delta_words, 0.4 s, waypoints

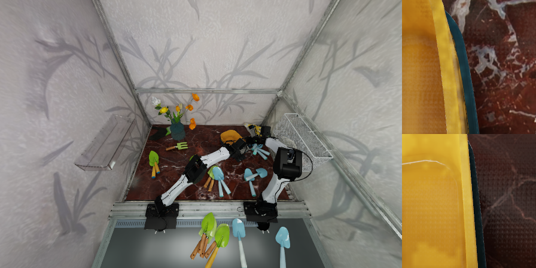R 378 780 615, -43 67 60, 89 18 42, 70. L 312 798 485, 55 75 36, 36 18 -92, 73. Camera 895, 1 76 65, 100 -1 0

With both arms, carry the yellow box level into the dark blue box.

R left 4 up 68 near 52 tipaway 3 ccw 1 tipleft 1 open 21 L left 34 up 81 near 41 tipaway 2 tipright 3 open 19
